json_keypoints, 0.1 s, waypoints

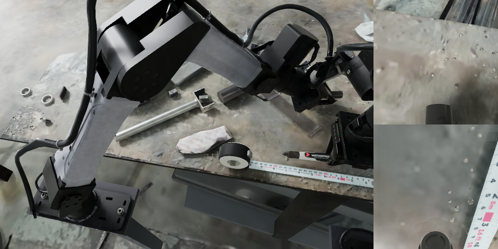R 186 -187 30, -2 18 -98, -100 -6 1, 17. L 341 -187 28, 18 -82 -54, -97 -23 1, 17. Camera -81 1 548, 49 20 -85, 21 -97 -11
{"right": {"points": [188.0, -208.3, 148.2, 204.3, -185.6, 30.0, 167.1, -188.0, 30.3]}, "left": {"points": [318.4, -89.0, 93.7, 322.2, -191.5, 28.7, 358.8, -183.0, 28.2]}}

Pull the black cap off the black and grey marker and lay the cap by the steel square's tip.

{"right": {"points": [187.9, -205.1, 136.4, 193.7, -183.9, 18.1, 173.7, -185.1, 18.6]}, "left": {"points": [317.6, -99.3, 77.0, 330.9, -199.9, 12.2, 350.3, -195.2, 11.9]}}
